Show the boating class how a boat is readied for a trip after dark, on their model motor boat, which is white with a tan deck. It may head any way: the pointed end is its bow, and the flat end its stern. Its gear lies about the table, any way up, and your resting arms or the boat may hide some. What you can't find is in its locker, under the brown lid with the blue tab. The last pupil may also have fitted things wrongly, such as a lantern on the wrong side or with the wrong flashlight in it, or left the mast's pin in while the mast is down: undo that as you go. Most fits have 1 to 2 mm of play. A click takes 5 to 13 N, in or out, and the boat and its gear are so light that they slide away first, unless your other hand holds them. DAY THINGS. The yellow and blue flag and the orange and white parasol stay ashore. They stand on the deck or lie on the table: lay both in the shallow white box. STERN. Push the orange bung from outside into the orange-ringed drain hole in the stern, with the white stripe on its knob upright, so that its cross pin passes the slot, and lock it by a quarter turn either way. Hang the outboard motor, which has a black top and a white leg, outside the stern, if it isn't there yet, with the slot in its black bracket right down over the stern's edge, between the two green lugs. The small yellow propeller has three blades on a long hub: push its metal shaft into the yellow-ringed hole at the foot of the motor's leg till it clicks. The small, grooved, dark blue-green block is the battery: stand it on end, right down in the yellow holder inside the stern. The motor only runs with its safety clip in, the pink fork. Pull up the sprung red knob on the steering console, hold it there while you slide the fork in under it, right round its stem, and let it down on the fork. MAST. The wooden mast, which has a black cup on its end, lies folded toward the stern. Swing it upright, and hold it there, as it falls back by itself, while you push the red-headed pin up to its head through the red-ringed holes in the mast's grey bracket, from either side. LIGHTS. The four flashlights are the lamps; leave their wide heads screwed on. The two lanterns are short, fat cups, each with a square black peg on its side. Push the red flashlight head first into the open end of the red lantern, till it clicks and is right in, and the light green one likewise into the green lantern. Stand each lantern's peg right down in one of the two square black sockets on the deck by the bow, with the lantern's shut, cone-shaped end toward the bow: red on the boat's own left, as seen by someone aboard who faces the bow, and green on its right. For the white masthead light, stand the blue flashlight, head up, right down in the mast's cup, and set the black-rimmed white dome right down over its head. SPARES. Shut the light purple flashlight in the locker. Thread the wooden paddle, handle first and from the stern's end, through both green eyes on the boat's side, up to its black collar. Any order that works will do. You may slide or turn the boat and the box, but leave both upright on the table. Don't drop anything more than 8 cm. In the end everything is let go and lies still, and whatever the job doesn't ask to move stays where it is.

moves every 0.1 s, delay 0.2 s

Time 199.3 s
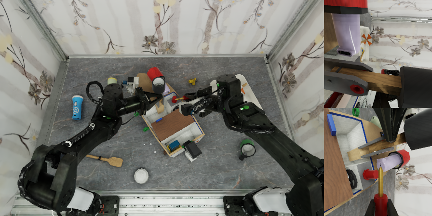C563 R522665342435555552488425565016 L507658341587520545518402509000

R483498528515484503490
R486499524513486503490
R489497516511489503490
R487496509509491503490
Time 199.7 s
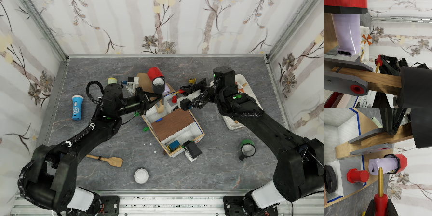C563 R520669351428551548480419556016 L507658341587520545518402509000

R485496505508492503490
R484497505507493503490
R484500505506494502490
R483501504505494502490
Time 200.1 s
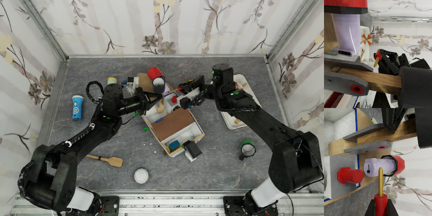C563 R518669354426548547477416550016 L507658341587520545518402509000

R482500503505494502490
R483500503505494503490
R486500503505495503490
R489499503505495503490
